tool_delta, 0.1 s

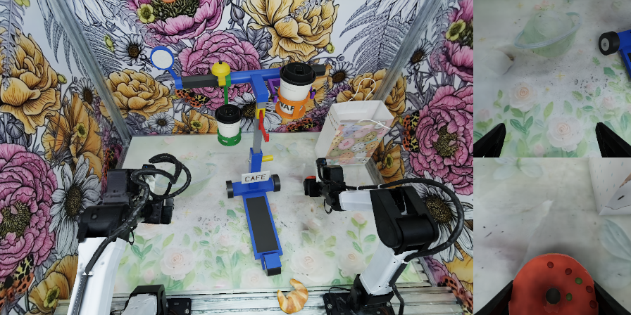R 324 840 557, -6 70 72, 100 2 7, 72. L -234 624 336, 6 82 57, 99 0 -11, 94. Camera 860, 0 77 64, 100 0 0

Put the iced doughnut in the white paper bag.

R523499476500500500497 L500500500500500500501
